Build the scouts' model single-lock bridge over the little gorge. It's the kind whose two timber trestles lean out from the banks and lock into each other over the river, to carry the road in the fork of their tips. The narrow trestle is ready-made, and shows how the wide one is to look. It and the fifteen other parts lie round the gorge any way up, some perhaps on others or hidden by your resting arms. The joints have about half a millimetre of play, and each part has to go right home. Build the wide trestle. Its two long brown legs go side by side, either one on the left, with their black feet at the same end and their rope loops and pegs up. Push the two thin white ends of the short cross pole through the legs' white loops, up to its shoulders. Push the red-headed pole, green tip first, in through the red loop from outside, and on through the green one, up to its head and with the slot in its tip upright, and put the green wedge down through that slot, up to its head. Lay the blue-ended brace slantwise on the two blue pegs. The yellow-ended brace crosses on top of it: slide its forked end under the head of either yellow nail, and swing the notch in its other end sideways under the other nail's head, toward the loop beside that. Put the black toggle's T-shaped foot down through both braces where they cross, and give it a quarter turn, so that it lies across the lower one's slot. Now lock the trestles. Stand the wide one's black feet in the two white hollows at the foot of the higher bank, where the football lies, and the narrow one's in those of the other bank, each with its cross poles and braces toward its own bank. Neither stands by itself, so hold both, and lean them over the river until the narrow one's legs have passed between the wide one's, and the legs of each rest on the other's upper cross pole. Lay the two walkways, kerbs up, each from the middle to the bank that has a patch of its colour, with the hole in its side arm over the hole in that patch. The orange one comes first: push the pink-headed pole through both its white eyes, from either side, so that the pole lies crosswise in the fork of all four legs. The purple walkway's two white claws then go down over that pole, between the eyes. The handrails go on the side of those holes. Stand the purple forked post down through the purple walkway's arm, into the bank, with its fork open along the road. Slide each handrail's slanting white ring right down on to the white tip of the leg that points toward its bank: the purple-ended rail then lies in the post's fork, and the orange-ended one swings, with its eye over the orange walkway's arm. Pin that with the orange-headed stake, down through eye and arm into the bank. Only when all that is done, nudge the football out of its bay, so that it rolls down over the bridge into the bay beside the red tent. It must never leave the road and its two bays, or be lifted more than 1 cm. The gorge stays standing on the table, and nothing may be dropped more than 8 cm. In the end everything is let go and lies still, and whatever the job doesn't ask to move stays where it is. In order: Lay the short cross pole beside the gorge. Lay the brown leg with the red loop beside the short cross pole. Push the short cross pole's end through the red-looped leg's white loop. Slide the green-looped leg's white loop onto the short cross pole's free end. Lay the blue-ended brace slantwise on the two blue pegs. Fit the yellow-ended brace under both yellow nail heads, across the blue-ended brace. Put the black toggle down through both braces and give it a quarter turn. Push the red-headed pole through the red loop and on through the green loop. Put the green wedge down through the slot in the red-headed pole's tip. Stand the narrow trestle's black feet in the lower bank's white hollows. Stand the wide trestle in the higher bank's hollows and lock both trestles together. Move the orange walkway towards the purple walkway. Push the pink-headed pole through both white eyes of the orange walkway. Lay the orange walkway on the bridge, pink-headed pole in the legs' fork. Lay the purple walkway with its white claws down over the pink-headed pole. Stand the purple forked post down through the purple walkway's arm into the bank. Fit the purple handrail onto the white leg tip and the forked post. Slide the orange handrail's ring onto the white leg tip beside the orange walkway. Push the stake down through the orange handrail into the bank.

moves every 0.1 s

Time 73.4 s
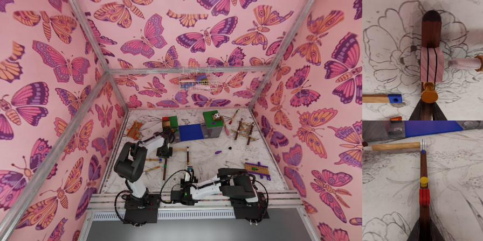C551 R507718318500550586600504497012 L470720342505600498600495496012

R499498501
hold
hold
hold
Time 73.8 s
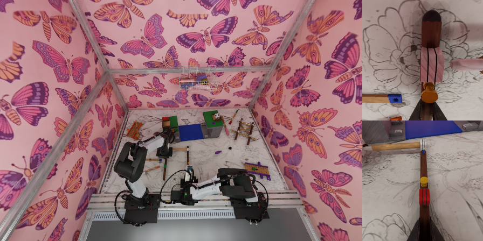C551 R507717318500549587600504497012 L470720342505600498600495496012

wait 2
R497497501 L501501500499500500490
R496495502500501502490 L502502500
R496494502 L502502500
R499497502 L503501500
R503501501500500498490 L505500500
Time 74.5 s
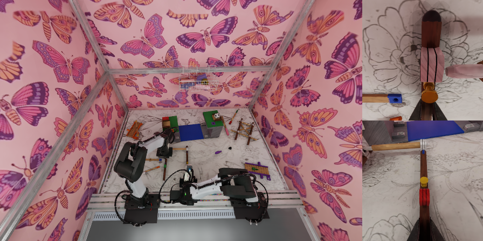C551 R505716318499549587600507497012 L470720342505600498600495496012

R504503501 L504501500
R504503501 L504501501
R504503501 L503500502
R504503501 L503500502
R504503501 L503501502
R504503501 L503501502
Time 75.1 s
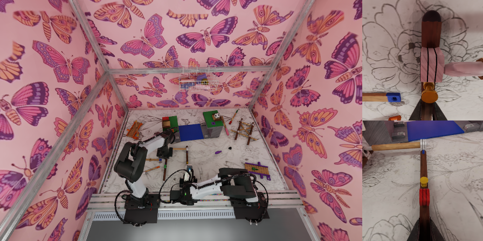C551 R505716318499549587600507497012 L471720341505600497600495496012

R504503501 L503500502
R504503501 L502501502
R504503501 L502501502
R503503501 L501501501
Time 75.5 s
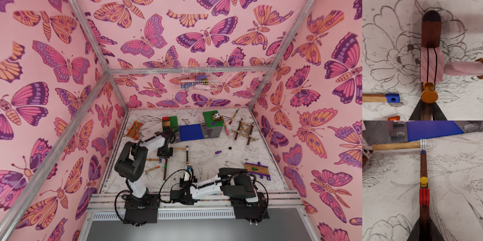C551 R505716318499549587600506497012 L471720342504600497600495497012

R503502500
R502502500
R501502500
hold
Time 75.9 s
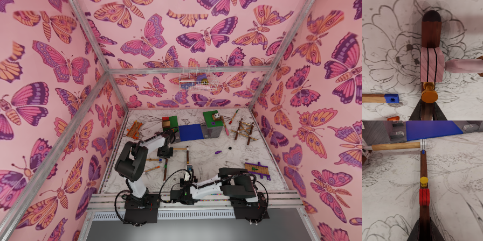C551 R506716318500549587600505497012 L471720342505600497600495497012

hold
R499503498
R498505496
R498505496
R499505497
R499505499
